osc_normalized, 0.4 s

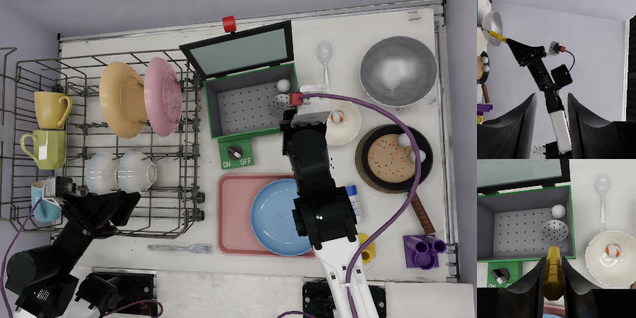R 422 -196 222, 84 17 -51, 10 -98 -15, 16. L 269 112 339, 80 -60 2, 7 12 99, 33. Camera 288 -206 876, 8 19 -98, 0 -98 -19

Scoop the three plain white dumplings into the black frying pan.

[-0.006, -0.003, -0.059, 0.003, 0.014, -0.005, 1.00, 0.000, 0.000, 0.000, 0.000, 0.000, 0.000, 0.26]
